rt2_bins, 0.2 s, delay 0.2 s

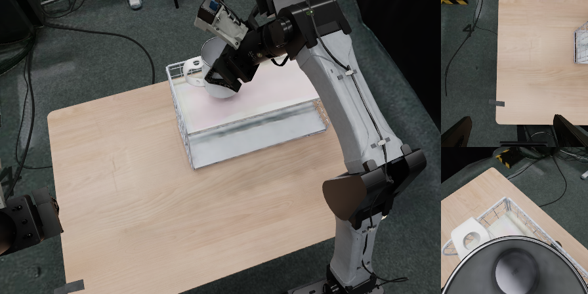R 475 -108 306, 46 51 -72, 74 -68 -1, 82. L 273 276 324, 48 0 -87, 3 -100 1, 91. Camera 59 30 812, 42 -14 -90, -32 -95 0

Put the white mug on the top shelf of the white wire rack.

0 129 129 117 128 127 128 141 128 128 128 128 128 128 1
